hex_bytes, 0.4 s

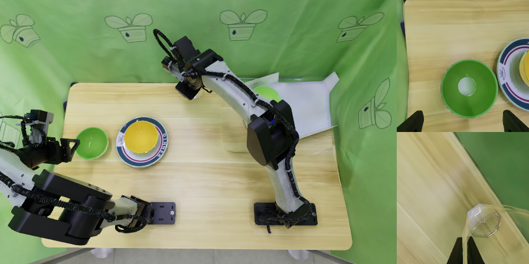R -46 733 398, -23 94 24, 59 -6 81, 5. L -415 673 189, 18 81 56, 98 -13 -12, 80. Camera 830, -1 95 31, 100 1 0

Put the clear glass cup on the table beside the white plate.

6C94C4619806814819FFF800800800800800800257
